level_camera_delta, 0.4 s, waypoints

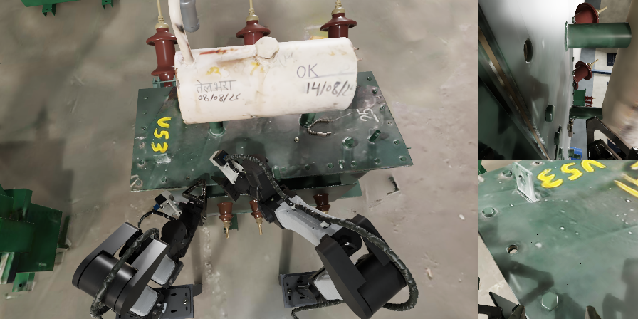R -71 753 270, -74 50 45, 55 6 83, 41. L -119 777 224, 31 22 92, 7 -98 21, 89. Camera 803, -1 92 38, 100 1 0

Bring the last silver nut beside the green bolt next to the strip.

R510503491498499499495 L503507498498500501491
